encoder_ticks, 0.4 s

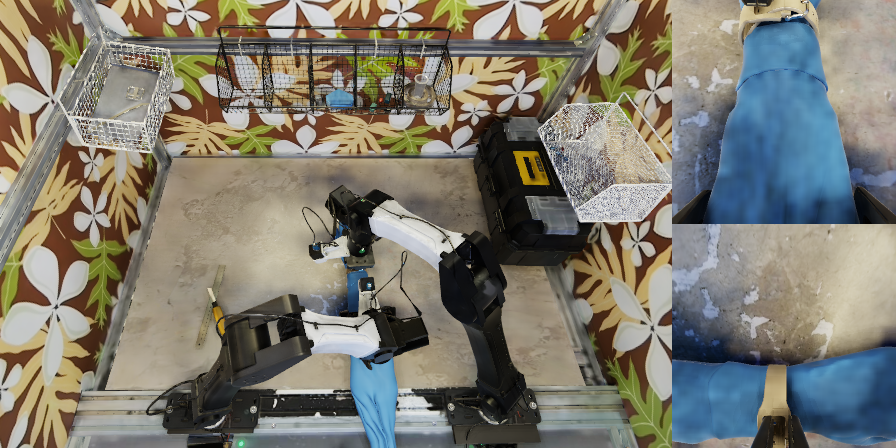R joints 40 125 105 -65 -4 -55, 326 -11 68, -1 9 -100, 99 10 0, 8. L joints -74 117 72 -37 -42 -77, 211 -34 31, 67 8 -74, 10 -100 -2, 83. Camera -118 50 943, 54 -2 -84, -1 -100 1
2503,3475,3238,1305,2001,1418,8,1203,3382,2865,1623,1567,1168,83

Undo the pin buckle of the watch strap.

2506,3476,3232,1305,2008,1421,0,1203,3382,2865,1623,1567,1168,43
